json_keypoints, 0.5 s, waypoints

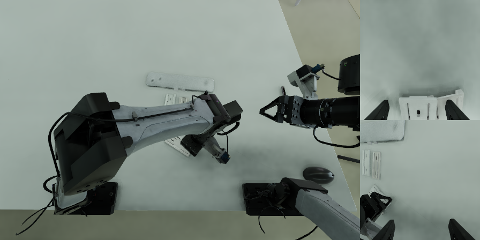R 230 -270 168, 36 36 -86, -1 -92 -39, 65. L 171 -57 19, -8 6 -100, -73 67 10, 66. Camera 53 -2 564, 36 1 -93, 1 -100 0
{"right": {"points": [186.9, -313.4, 272.0, 230.0, -231.0, 185.0, 229.1, -309.7, 151.9]}, "left": {"points": [180.6, -63.6, 137.9, 139.7, -27.9, 22.7, 202.4, -85.5, 14.3]}}

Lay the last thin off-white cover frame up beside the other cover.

{"right": {"points": [187.3, -312.7, 272.9, 230.4, -230.3, 185.7, 229.4, -309.7, 152.6]}, "left": {"points": [180.0, -62.2, 136.1, 137.9, -28.2, 21.3, 198.6, -83.5, 12.4]}}
